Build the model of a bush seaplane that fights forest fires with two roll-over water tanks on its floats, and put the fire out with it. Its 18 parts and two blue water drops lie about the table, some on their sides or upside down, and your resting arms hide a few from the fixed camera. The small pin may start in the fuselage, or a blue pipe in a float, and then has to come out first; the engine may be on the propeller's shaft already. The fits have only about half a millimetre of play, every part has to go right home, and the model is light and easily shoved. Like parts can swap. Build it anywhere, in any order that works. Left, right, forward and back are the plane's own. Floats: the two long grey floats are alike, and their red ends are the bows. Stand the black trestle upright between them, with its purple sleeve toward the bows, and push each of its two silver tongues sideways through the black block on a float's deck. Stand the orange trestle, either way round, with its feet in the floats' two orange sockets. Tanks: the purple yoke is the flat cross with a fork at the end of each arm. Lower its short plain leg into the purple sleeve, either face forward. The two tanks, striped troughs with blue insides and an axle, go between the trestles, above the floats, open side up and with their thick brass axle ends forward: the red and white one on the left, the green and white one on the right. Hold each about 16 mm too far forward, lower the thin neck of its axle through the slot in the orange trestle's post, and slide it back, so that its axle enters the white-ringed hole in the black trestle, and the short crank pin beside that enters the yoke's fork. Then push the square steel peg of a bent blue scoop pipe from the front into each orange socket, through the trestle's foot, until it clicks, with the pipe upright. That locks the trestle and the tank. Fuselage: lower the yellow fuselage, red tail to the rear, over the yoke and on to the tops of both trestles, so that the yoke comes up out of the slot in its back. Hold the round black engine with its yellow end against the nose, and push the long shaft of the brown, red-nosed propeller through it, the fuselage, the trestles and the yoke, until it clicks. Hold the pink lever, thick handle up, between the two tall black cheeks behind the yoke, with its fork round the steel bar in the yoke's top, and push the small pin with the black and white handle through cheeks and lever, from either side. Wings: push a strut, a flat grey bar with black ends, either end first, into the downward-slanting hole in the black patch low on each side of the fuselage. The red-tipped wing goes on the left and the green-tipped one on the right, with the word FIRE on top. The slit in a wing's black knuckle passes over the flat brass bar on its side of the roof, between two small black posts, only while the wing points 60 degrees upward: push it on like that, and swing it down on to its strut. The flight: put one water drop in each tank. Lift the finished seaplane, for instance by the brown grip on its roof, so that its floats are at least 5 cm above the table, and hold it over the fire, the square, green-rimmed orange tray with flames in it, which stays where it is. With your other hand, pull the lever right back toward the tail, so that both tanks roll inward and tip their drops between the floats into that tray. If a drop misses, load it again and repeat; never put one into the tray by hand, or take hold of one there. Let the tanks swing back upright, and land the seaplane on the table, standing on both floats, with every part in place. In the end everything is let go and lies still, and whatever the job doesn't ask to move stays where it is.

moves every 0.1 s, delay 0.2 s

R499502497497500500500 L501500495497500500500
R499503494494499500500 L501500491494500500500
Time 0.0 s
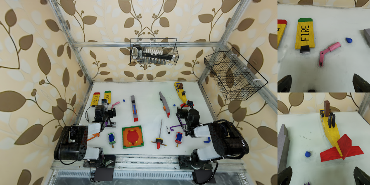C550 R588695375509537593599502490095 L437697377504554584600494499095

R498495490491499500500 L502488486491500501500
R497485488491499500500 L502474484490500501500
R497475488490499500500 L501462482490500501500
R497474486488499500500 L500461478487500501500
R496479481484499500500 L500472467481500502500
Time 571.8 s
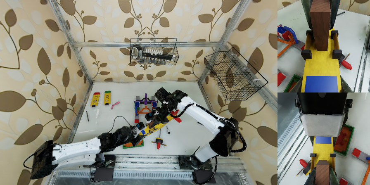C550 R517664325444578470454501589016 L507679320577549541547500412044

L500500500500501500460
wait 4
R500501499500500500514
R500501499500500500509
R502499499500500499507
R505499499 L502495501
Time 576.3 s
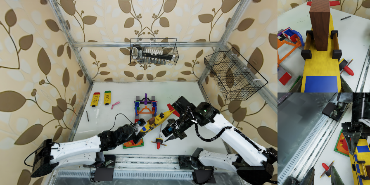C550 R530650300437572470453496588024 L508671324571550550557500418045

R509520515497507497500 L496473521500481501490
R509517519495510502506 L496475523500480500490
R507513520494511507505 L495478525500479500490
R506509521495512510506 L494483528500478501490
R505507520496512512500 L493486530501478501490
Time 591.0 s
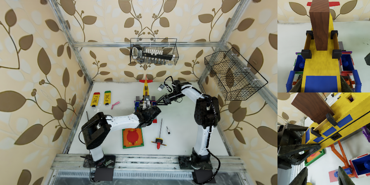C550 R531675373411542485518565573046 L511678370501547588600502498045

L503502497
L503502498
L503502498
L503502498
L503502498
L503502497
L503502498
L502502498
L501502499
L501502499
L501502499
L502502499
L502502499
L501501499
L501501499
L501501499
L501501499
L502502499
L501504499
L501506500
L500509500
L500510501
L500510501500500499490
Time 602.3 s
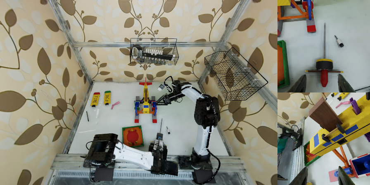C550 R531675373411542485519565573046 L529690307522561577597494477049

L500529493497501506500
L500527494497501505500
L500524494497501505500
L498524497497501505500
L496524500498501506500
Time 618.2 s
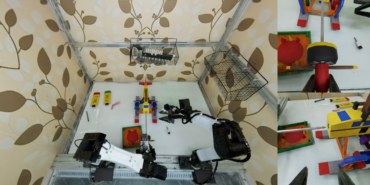C550 R535685352411543516519502598046 L510687305511564576599485498020

hold
hold
hold
hold
hold
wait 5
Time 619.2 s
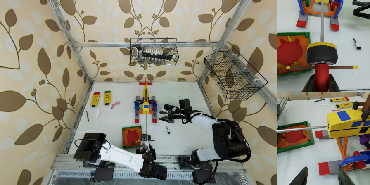C550 R535685352411543516519502598046 L510687305512563577599484498020

L500500500
L500500501
hold
L500499502501500500490
L500499502
L500499503
L500500502
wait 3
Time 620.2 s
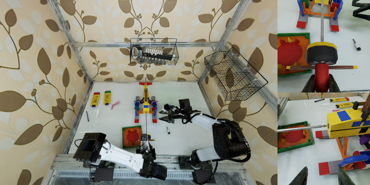C550 R535685352411543516519502598046 L510687305512562578599484498020

hold
L500499502
L500500502
L500500503
L500500503
L500499503
L501498503
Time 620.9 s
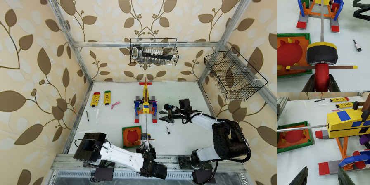C550 R535685352411543516519502598046 L510687306511562578599484498020

L501498503
L501498503
L501498503
L501497504
L501497505
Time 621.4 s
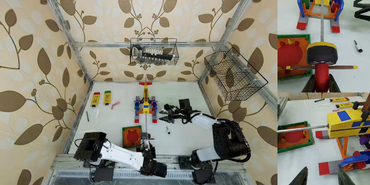C550 R535685352411543516519502598046 L510687308511562578599485498020

L500497505
L500497505
L500498505
L500498505
L500498504
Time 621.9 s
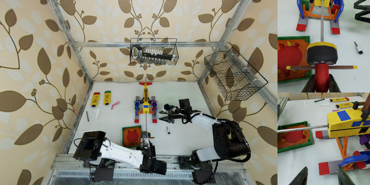C550 R535685352411543516519502598046 L510687310511562578599485498020

L500497502
L500498501
L500498500
L500498500
L500497500
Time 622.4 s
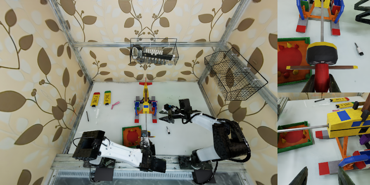C550 R535685352411543516519502598046 L510687311511562578599485498020

L500497500
L500497500
L500498500
L501498500
L500498500
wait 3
L501498501
L501499502
L501499504499501500490
L500500505
L500500506
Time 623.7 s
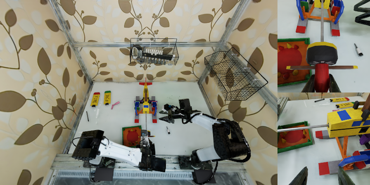C550 R535685352411543516519502598046 L510687312511562578599485498020

L501500506
L501500507
L501500508
L501500508
L501500508
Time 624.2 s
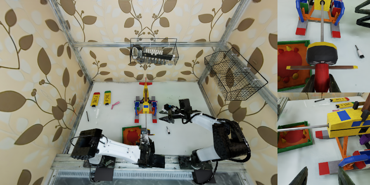C550 R535685352411543516519502598046 L510687314511562578599485497020

L502500508
L502501508
L502501508
L502501507
L502500507
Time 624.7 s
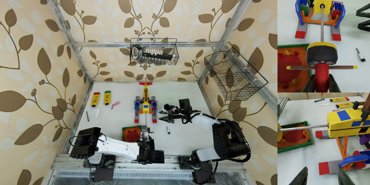C550 R535685352411543516519502598046 L510686318511562578599485497020

L502500507
L502500507
L502500506
L502501506
L502501507
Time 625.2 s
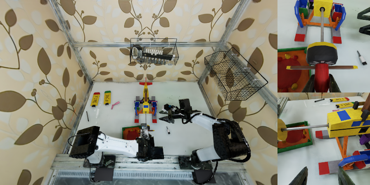C550 R535685352411543516519502598046 L510686321511562578599486497020

L502501506
L502501505
L502500503
L502500501
hold
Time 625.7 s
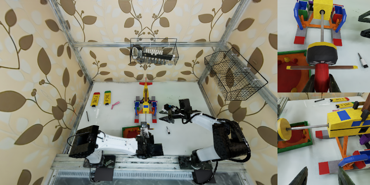C550 R535685352411543516519502598046 L510686323511562578599486497020

L502501500
L502501500
hold
L502501499
L502501499
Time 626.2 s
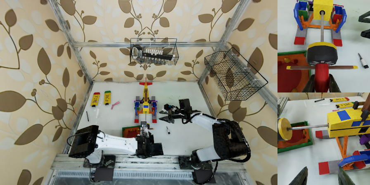C550 R535685352411543516519502598046 L509686324511562578599486497020

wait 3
L501501501
L502501502499501499490
L501500505
L501501507
L501501509500502500490
L501501510
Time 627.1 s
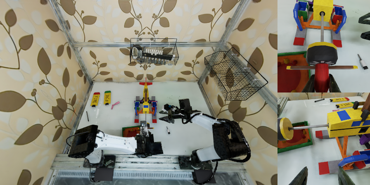C550 R535685352411543516519502598046 L510686325512562578599485497020

L501500511
L502500511
L502500512
L502500512
L502500512
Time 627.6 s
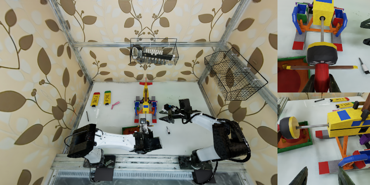C550 R535685352411543516519502598046 L509686329512562578599485496020

L503500512
L503501512
L503501512
L503501511
L503501510
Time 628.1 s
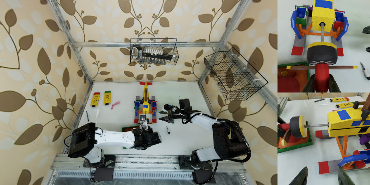C550 R535685352411543516519502598046 L509686335512562578599486496020

L503500507
L503501507
L503501508
L503501507
L503501506
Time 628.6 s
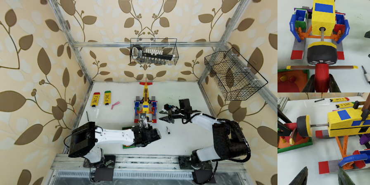C550 R535685352411543516519502598046 L509686337512562578599486496020

L503501505
L503501505
L503501503
L503501502
L503501502
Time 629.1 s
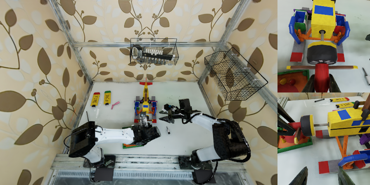C550 R535685352411543516519502598046 L509686339512562578599486495020

L503501502
L503501502
L503501501
L503501501
L503501501
L503501501
L503501501
L503501501
L503501501
L503501502
L502501502
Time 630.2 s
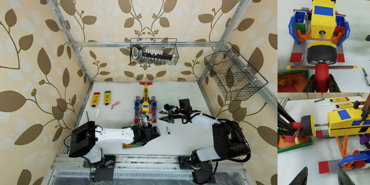C550 R535685352411543516519502598046 L509686339513562578599486495020

L502501503
L501501505
L501501506
L500501506
L501500506
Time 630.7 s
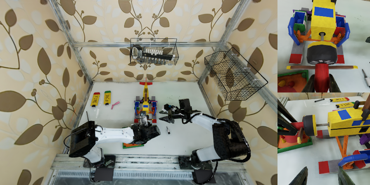C550 R535685352411543516519502598046 L509686341513562577599485495020

L501501506
L501501506
L501501506
L501501506
L501501506
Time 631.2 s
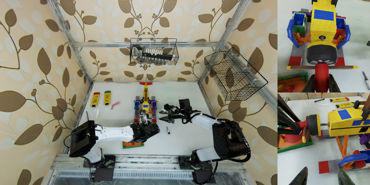C550 R535685352411543516519502598046 L509686343513562577599485495020

L501501506
L502501507
L502501507
L502502508
L502502507
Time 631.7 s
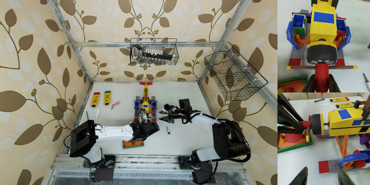C550 R535685352411543516519502598046 L509686345514562577599485495020

L502501506
L502501504
L502501503
L502501503
L502501502
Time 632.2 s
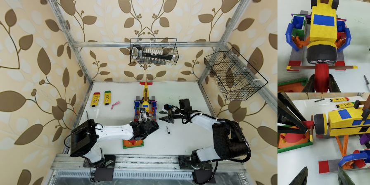C550 R535685352411543516519502598046 L509686346514562577599485495020

L501501502
L501501501
L501501501
L501501501
L501501501
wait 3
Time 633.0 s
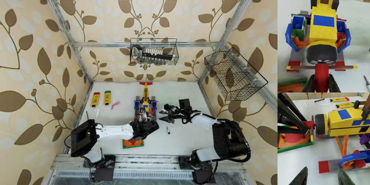C550 R535685352411543516519502598046 L509686347514562577599485495020

hold
hold
hold
hold
hold
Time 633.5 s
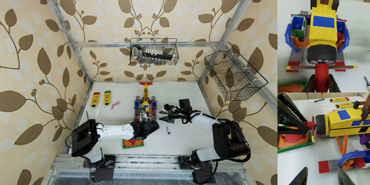C550 R535685352411543516519502598046 L509687347513562578599485495020

L500499500
L501499501
L501500502
L501500504
L501500505
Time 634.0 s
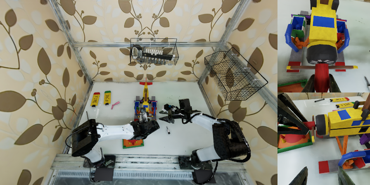C550 R535685352411543516519502598046 L509686347513562577599485495020

L501500505
L501500506
L501500506
L501500506
L501500505
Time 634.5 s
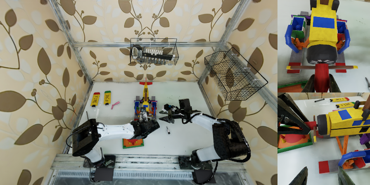C550 R535685352411543516519502598046 L509686348512562577599486495020

L501500504
L501500503
L501500503
L501500502
hold
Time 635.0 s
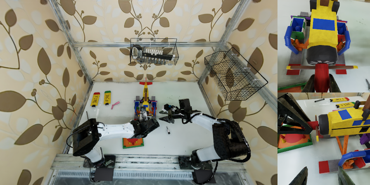C550 R535685352411543516519502598046 L509687349513562577599486495020

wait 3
R500500501 L501500501500500499514
R500500502500501500500 L500500500500499499509
R502501501499505499500 L499499497500499499508
R504503501498508498500 L500497492
R508505497496515496500 L499493485500500501500
